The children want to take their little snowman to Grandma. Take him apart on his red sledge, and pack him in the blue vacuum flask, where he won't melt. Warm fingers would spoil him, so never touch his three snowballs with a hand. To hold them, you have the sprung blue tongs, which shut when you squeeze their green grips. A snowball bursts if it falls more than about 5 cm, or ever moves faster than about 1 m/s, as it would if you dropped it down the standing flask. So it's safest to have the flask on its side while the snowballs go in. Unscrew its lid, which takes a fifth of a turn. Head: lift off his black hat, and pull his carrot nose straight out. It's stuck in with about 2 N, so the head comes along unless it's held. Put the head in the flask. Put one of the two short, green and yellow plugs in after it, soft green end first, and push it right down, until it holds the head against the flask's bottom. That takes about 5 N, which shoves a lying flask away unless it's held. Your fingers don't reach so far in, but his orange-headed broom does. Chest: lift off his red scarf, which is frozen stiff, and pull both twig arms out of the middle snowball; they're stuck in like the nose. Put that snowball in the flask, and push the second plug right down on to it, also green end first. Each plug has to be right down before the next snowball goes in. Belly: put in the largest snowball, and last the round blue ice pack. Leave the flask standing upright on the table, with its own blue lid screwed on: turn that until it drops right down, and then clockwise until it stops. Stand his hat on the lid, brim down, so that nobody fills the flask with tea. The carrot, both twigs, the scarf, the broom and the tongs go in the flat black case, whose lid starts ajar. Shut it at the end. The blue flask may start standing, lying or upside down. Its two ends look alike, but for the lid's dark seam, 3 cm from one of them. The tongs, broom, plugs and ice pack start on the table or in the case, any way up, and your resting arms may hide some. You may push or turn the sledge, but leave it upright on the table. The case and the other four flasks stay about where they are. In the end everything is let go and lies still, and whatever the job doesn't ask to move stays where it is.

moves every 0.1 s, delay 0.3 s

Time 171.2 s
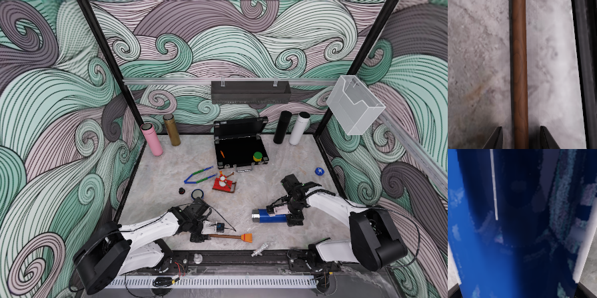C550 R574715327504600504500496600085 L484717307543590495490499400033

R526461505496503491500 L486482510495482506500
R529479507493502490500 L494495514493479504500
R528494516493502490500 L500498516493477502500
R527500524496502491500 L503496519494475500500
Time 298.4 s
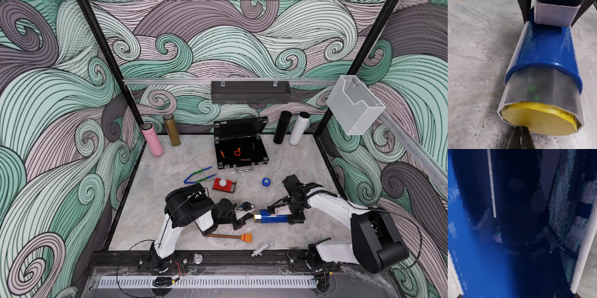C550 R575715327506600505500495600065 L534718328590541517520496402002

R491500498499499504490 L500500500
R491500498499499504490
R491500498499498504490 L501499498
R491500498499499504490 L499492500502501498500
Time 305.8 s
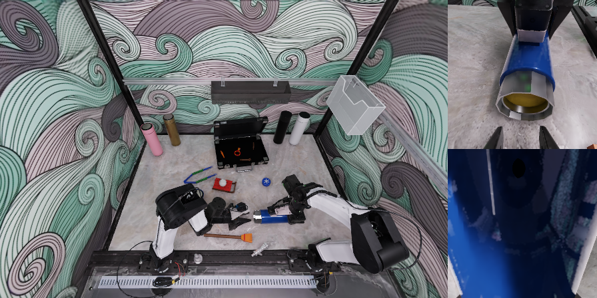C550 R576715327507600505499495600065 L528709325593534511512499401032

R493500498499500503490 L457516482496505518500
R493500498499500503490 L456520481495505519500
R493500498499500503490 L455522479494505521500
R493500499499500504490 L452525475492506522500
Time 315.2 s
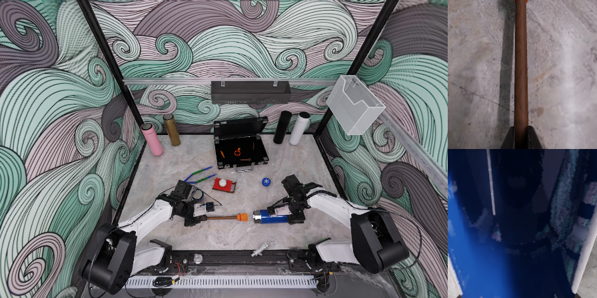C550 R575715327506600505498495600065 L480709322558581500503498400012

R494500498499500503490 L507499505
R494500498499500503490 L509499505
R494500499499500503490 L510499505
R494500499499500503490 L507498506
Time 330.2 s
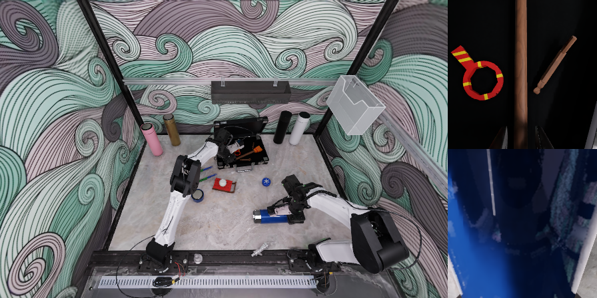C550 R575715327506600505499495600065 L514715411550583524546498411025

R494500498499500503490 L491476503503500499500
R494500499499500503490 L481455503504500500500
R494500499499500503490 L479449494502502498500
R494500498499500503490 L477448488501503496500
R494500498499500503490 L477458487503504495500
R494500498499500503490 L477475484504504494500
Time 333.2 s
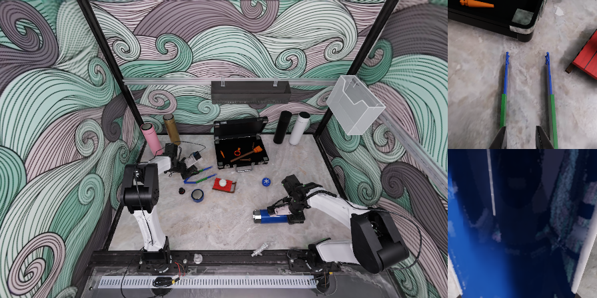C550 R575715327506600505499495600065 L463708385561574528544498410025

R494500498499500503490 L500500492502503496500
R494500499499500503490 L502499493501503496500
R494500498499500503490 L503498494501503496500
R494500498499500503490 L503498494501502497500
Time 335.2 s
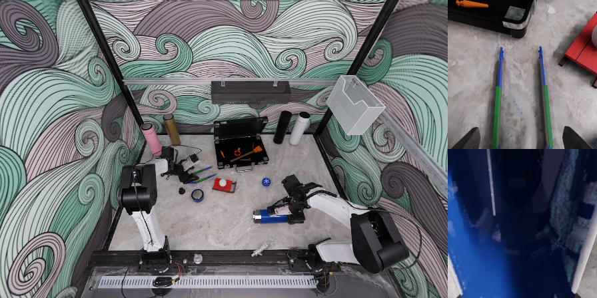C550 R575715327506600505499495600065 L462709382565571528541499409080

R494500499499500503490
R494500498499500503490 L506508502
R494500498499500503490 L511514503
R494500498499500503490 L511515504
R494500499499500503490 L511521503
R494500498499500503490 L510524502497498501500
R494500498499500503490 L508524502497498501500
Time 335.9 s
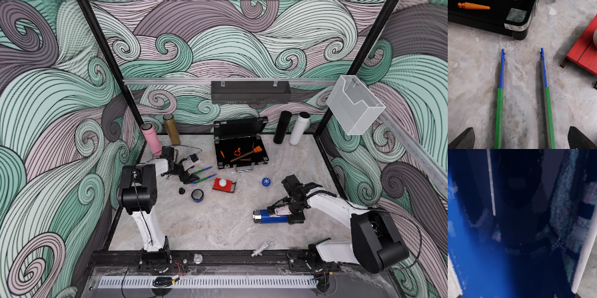C550 R575715327506600505499495600065 L463709384565570529541500409080

R494500498499500503490 L507522502497498501500
R494500499499500503490 L504519502498498502500
R494500499499500503490 L504519502498498502500
R494500499499500503490 L504520501498498502500
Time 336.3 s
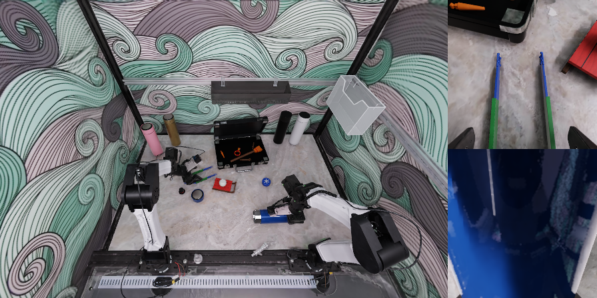C550 R575715327506600505499495600065 L466712384566569529541499409080

R494500498499500503490 L505522501497498502500
R494500498499500503490 L504522501497498503500
R494500498499500503490 L502519500497498503500
R494500498499500503490 L501516500497498503500
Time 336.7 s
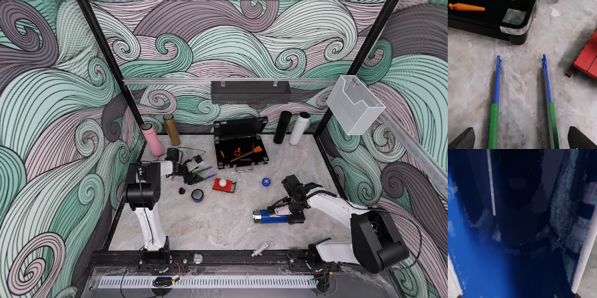C550 R575715327506600505499495600065 L467714385566569529541500409080

R494500499499500503490 L500514500497498503500
R494500499499500503490 L500514499497498503500
R494500499499500503490 L500514499497499502500
R494500499499500503490 L500514499497499502500
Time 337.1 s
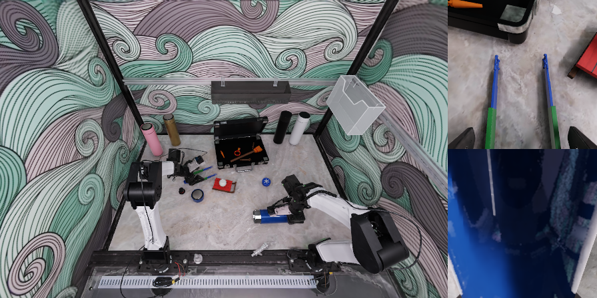C550 R575715327506600505499495600065 L468715385566569529541500409080

R494500498499500503490 L500512499498499502500
R494500498499500503490 L500507500
R494500498499500503490
R494500498499500503490
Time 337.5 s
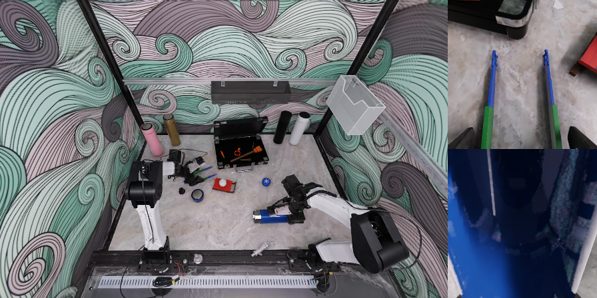C550 R575715327506600505499495600065 L468718385565571528541498409080

R494500499499500503490
R494500499499500503490
R494500498499500503490
R494500499499500503490
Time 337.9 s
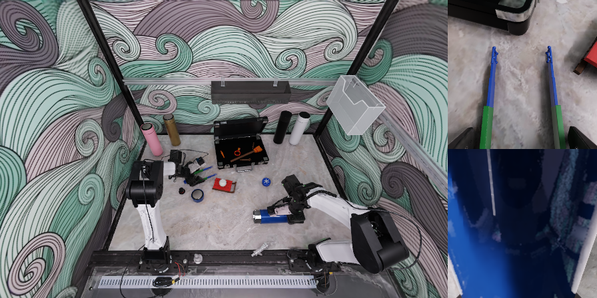C550 R575715327506600505499495600065 L468719385564571529542499409080

R494500498499500503490
R494500499499500503490 L500500499500500500478
R494500498499500503490 L500500499500500500478
R494500499499500503490 L500499500500500500487
R494500499499500503490
R494500498499500503490
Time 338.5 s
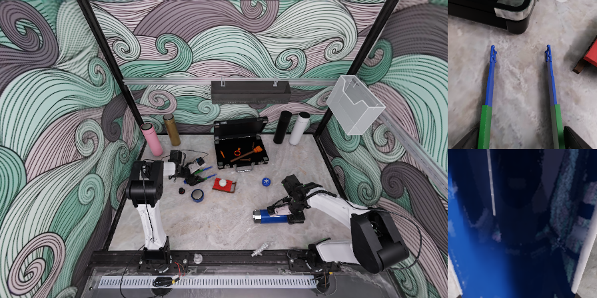C550 R575715327506600505499495600065 L468719385564571529542499409061

R494500499499500503490
R494500498499500503490 L499477501
R494500498499500503490 L499455501
R494500498499500503490 L492442497502501501500
R494500499499500503490 L486433496506502503500
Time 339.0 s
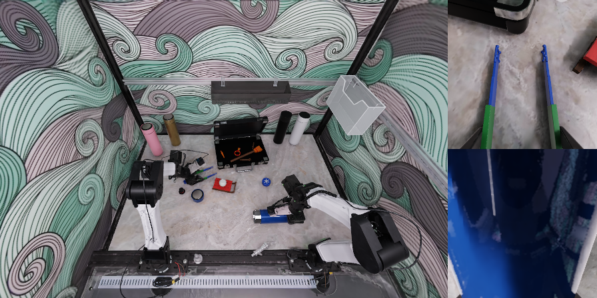C550 R575715327506600505499495600065 L468719385564571528542498409060

R494500499499500503490 L488442487504503503500
R494500498499500503490 L491454480500503503500
R494500498499500503490 L495468469497504503500
R494500498499500503490 L496474463496505504500
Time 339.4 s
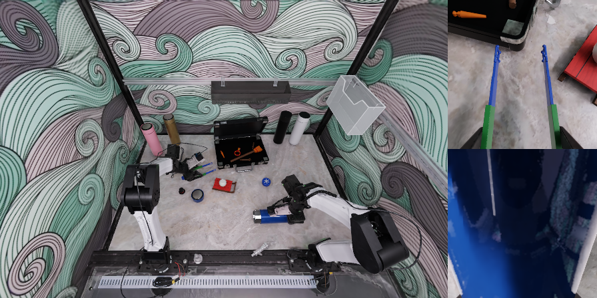C550 R575715327506600505499495600065 L466703384564571529541501409060

R494500499499500503490 L494481459497506505500
R494500499499500503490 L492489454497507505500
R494500498499500503490 L491505455497507505500
R494500498499500503490 L490514461498506505500
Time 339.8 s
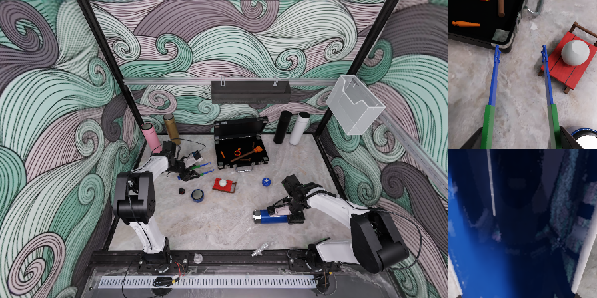C550 R575715327506600505499495600065 L466695375563574525537499407060

R494500498499500503490 L492513474499505504500
R494500499499500503490 L496512484501504503500
R494500499499500503490 L499510491503504503500
R494500498499500503490 L501511492503503502500
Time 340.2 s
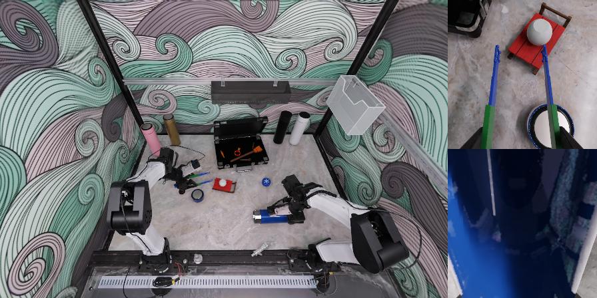C550 R575715327506600505499495600065 L464700362561578516532495405060

R494500498499500503490 L502509495504503502500
R494500498499500503490 L502503500504502501500
R494500499499500503490 L505500503505502501500
R494500498499500503490 L506499504504502501500
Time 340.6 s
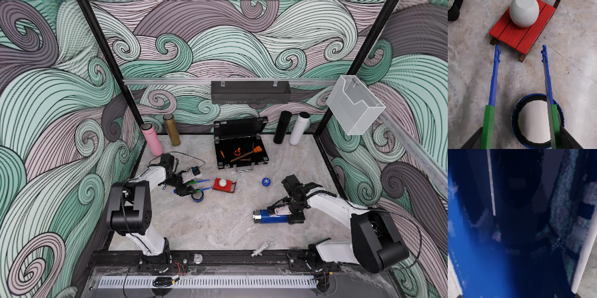C550 R575715327506600505499495600065 L463705358560579514531494405060

R494500499499500503490 L508501503503501500500
R494500498499500503490 L507502503
R494500498499500503490 L507503503
R494500498499500503490 L507503503
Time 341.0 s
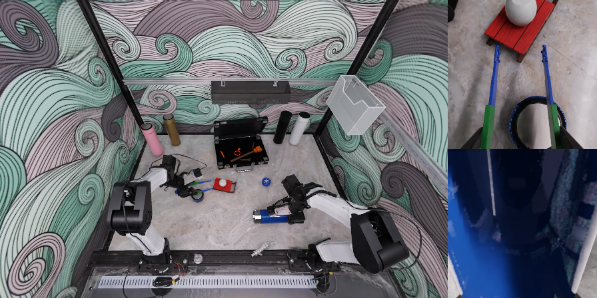C550 R575715327506600505499495600065 L465706359559579515528497404060

R494500499499500503490 L505503503
R494500498499500503490 L503502502
R494500499499500503490
R494500499499500503490
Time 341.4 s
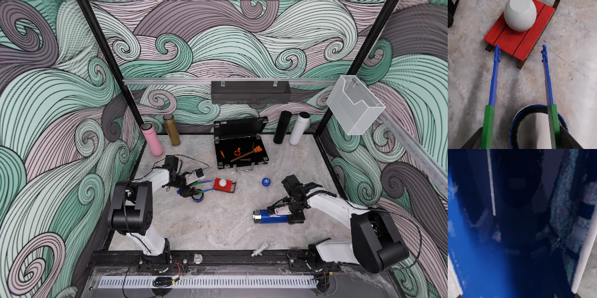C550 R575715327506600505499495600065 L467707359560579516528498404060

R494500499499500503490
R494500499499500503490
R494500498499500503490
R494500498499500503490
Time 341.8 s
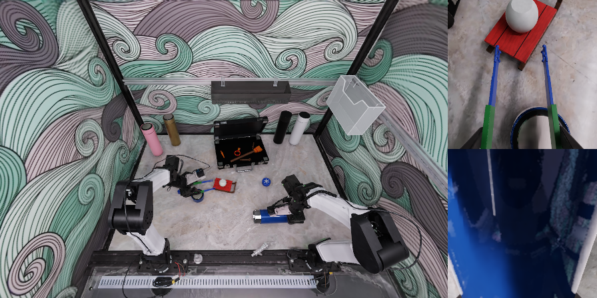C550 R575715327506600505499495600065 L468707360559579516529498404060

R494500498499500503490 L505502501
R494500498499500503490 L509502502
R494500499499500503490 L511502503
R494500498499500503490 L508501503
R494500499499500503490 L507501504
R494500498499500503490 L507500505
R494500498499500503490 L508501505
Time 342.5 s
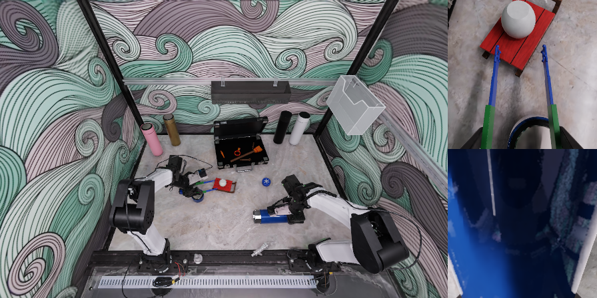C550 R575715327506600505499495600065 L471708360560579515528498404060

R494500499499500503490 L508500505
R494500499499500503490 L505499505
R494500499499500503490 L503498505
R494500498499500503490 L501498505
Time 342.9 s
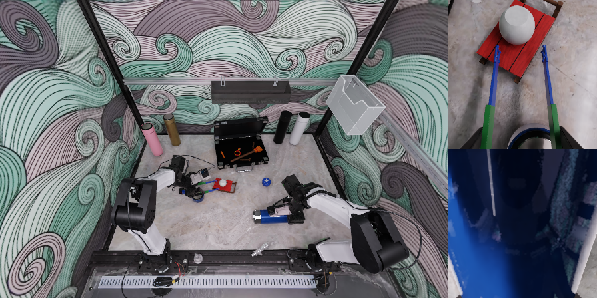C550 R575715327506600505499495600065 L473709360559579515528497404060

R494500498499500503490 L500498504
R494500498499500503490 L500498504
R494500499499500503490 L500498504
R494500499499500503490 L500497503
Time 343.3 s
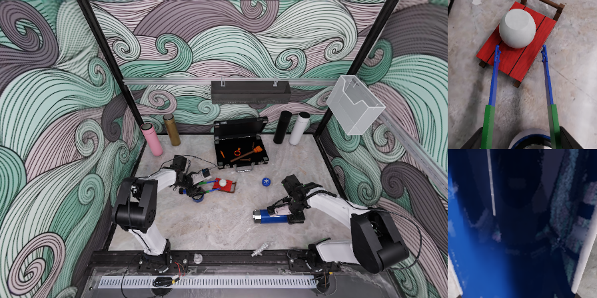C550 R575715327506600505499495600065 L474709361559579515529497404060

R494500498499500503490 L500497503
R494500498499500503490 L500497503
R494500498499500503490 L500497503
R494500498499500503490 L500497503
R494500498499500503490 L500498503
R494500499499500503490 L500498502
R494500499499500503490
R494500499499500503490
R494500499499500503490
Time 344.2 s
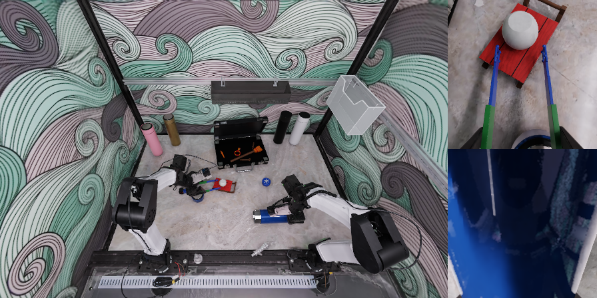C550 R575715327506600505499495600065 L474708361559579516529498404060

R494500498499500503490 L503500501
R494500498499500503490 L506501502
R495500498499500503490 L509501503
R494500498499500503490 L510501503
R494500499499500503490 L510501503
R494500499499500503490 L509501504
R494500498499500503490 L507501503
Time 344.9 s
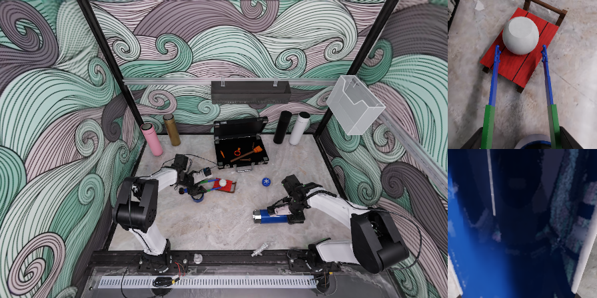C550 R575715327506600505499495600065 L476708362559579516528498404060

R494500498499500503490 L507501504
R494500498499500503490 L508501503
R494500498499500503490 L507501503
R494500498499500503490 L505501502
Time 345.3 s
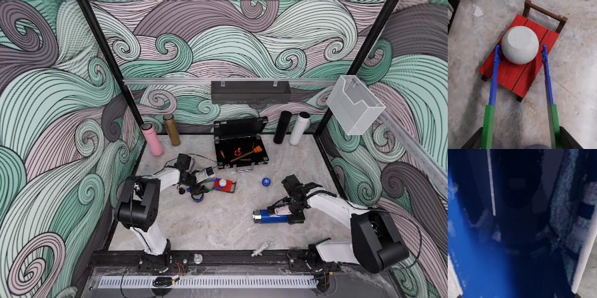C550 R575715327506600505499495600065 L478708363559579516529498404060

R494500498499500503490 L502501502
R494500499499500503490 L501501501
R494500499499500503490 L501501501
R494500498499500503490
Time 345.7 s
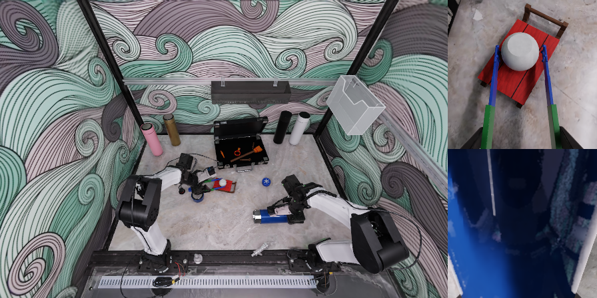C550 R575715327506600505499495600065 L480708363559579516529498404060

R494500498499500503490
R494500499499500503490
R494500498499500503490
R494500499499500503490
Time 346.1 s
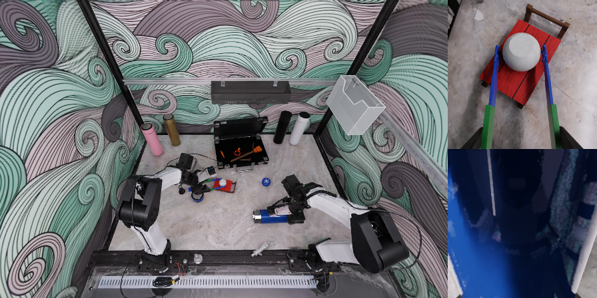C550 R575715327506600505499495600065 L480708363559579516529498404060

R494500498499500503490 L500500500500500500491
R494500499499500503490 L500500500500500500491
R494500498499500503490 L500500500500500500493
R494500499499500503490 L500500500500500500494
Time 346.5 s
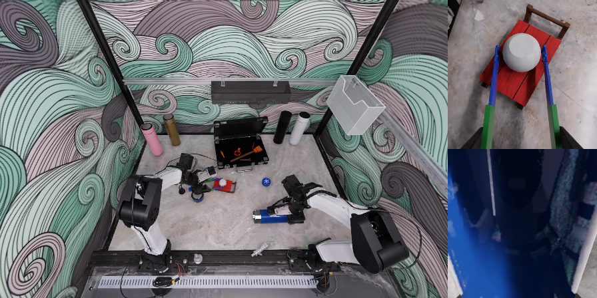C550 R575715327506600505499495600065 L480709364559579516529498404058

R494500499499500503490 L500500500500500500494
R494500499499500503490 L500487494499501500504
R494500498499500503490 L500473488497501500500
R494500498499500503490 L506472475496503497500
R494500498499500503490 L513473464497506493500
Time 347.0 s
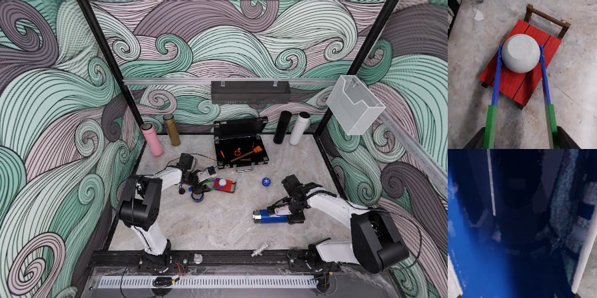C550 R575715327506600505499495600065 L480708364559579516529498404057

R494500498499500503490 L513483466497505493500
R494500498499500503490 L515492465498506492500
R494500499499500503490 L517495468501506491500
R494500499499500503490 L520496465503507491500
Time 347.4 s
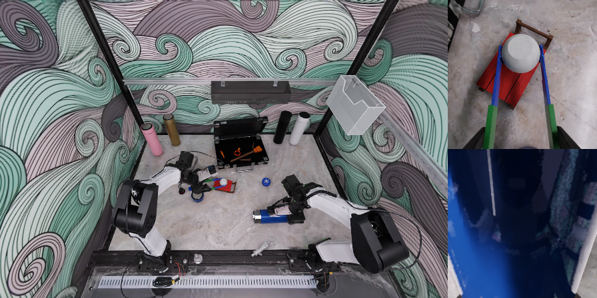C550 R575715327506600505499495600065 L483701358561578514525498403057

R494500498499500503490 L521495465504508491500
R495500498499500503490 L520498466503507492500
R494500498499500503490 L519502467503507492500
R494500499499500503490 L519507466502507491500
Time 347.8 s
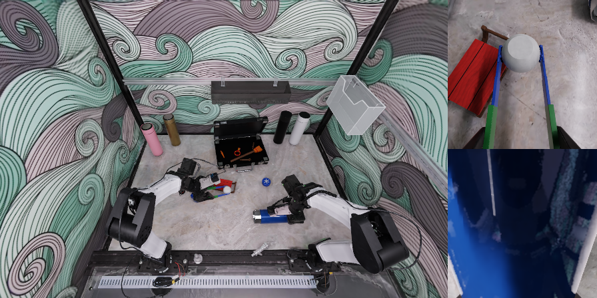C550 R575715327506600505499495600065 L487703348565576510519496402057

R494500499499500503490 L519508466502507491500
R494500498499500503490 L520509466502507490500
R494500498499500503490 L520507469503506489500
R495500498499500503490 L516502479503504490500
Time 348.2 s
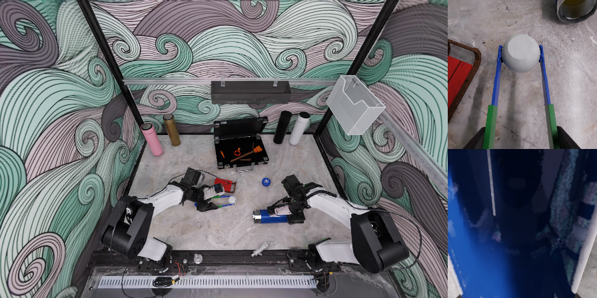C550 R575715327506600505499495600065 L492707337568573505512496401057

R494500499499500503490 L516500485503503491500
R494500498499500503490 L516498489504503491500
R494500498499500503490 L516500487503504492500
R494500498499500503490 L512503487502503493500
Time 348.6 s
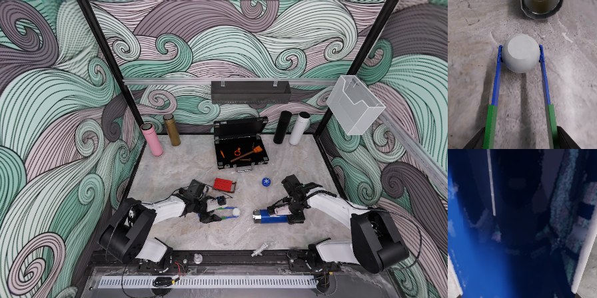C550 R575715327506600505499495600065 L497712328571570502507496400057

R495500498499500503490 L509501492501502495500
R494500499499500503490 L508501495500501496500
R494500498499500503490 L508501497500501496500
R495500498499500503490 L509502497500501497500
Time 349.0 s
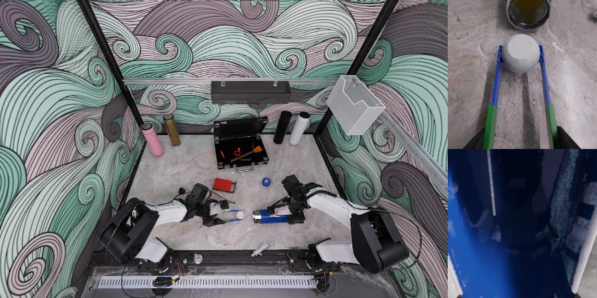C550 R575715327506600505499495600065 L501713325574567501504498400057

R494500498499500503490 L509502497
R494500498499500503490 L509502498
R494500499499500503490 L507501499
R495500499499500503490 L504500501
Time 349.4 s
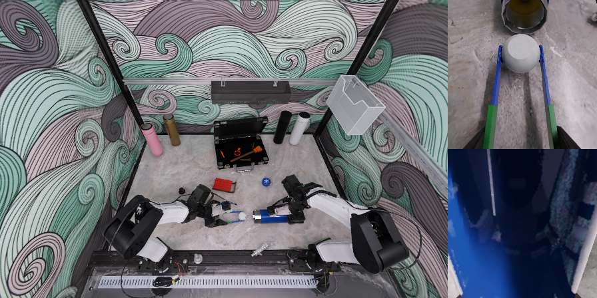C550 R575715327506600505499495600065 L503714324575566500502497400057

R495500499499500503490 L502499501502499498500
R494500498499500503490 L501499501
R494500498499500503490
R494500499499500503490
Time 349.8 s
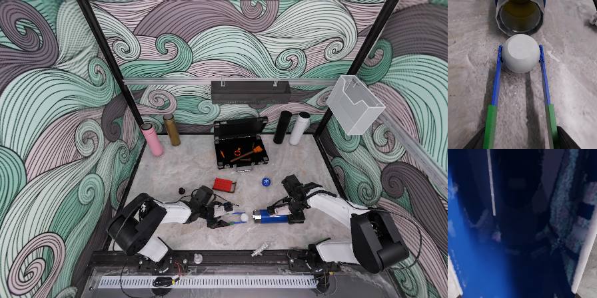C550 R575715327506600505499495600065 L505715324576566500502497400057

R494500498499500503490
R495500498499500503490 L498501498
R495500499499500503490 L498501498
R494500498499500503490
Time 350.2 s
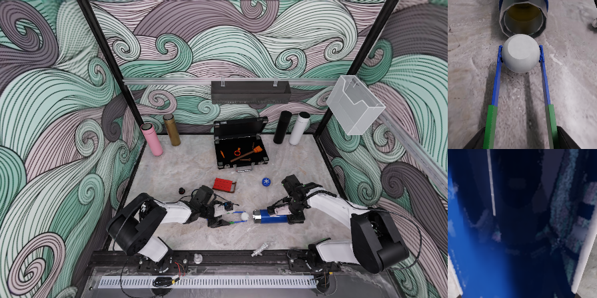C550 R575715327506600505499495600065 L506714325576565501503498400057

R494500498499500503490
R495500498499500503490 L500498501
R494500499499500503490
R494500498499500503490
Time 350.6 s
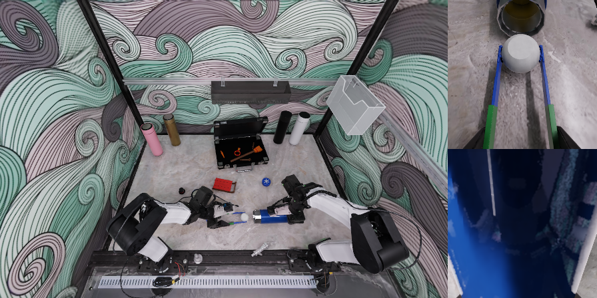C550 R575715327506600505499495600065 L505715324576565501503498400057

R494500498499500503490
R495500498499500503490
R495500499499500503490 L506498500
R495500498499500503490 L511499500
R494500499499500503490 L514499501
R494500498499500503490 L513498504
R495500499499500503490 L513498507
R495500499499500503490 L513497508
R494500498499500503490 L514498507
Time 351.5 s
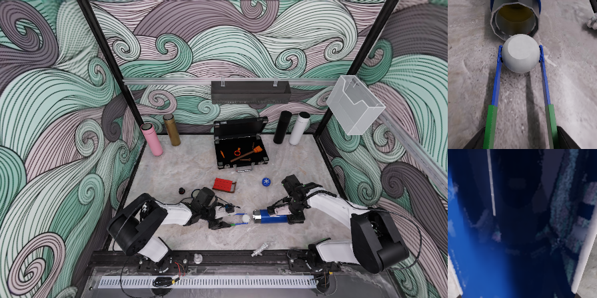C550 R575715327506600505499495600065 L507715323576565499501498400057

R494500499499500503490 L514498507
R495500499499500503490 L513498507501500499500
R495500498499500503490 L510498507
R495500498499500503490 L508498506
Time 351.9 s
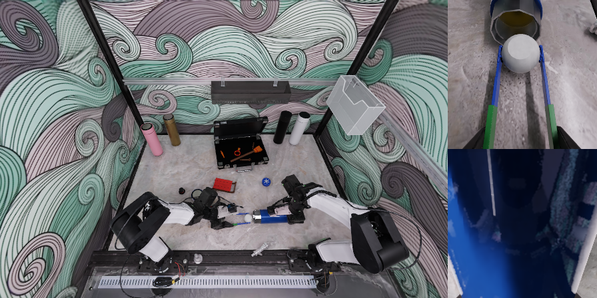C550 R575715327506600505499495600065 L510715323576565500502498400057

R494500499499500503490 L506498505
R494500498499500503490 L506499505
R495500499499500503490 L506499505
R495500498499500503490 L506499505
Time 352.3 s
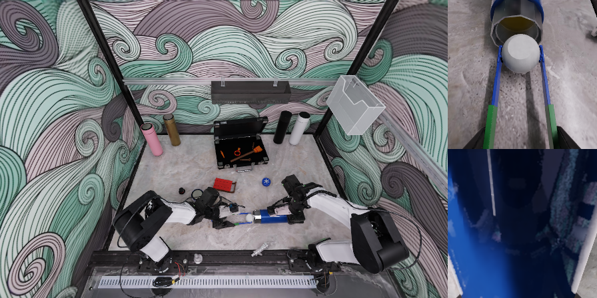C550 R575715327506600505499495600065 L511714323576565500501498400057

R494500498499500503490 L505498505
R494500499499500503490 L503498503
R495500499499500503490
R495500498499500503490
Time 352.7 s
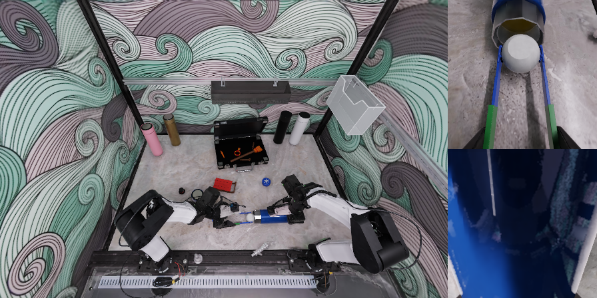C550 R575715327506600505499495600065 L512714324576565500502498400057

R494500498499500503490
R494500498499500503490
R495500499499500503490 L501501500
R495500499499500503490 L503500500
R495500498499500503490 L505500500
R494500498499500503490 L506499500
R494500498499500503490 L507499501
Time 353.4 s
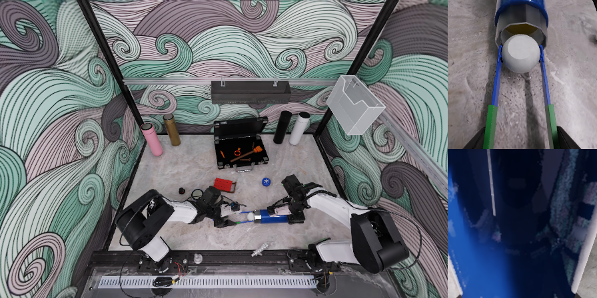C550 R575715327506600505499495600065 L513714325576565500502498400057

R495500498499500503490 L508499502
R495500499499500503490 L506499502
R495500499499500503490 L507499502
R494500498499500503490 L507499502500498500500
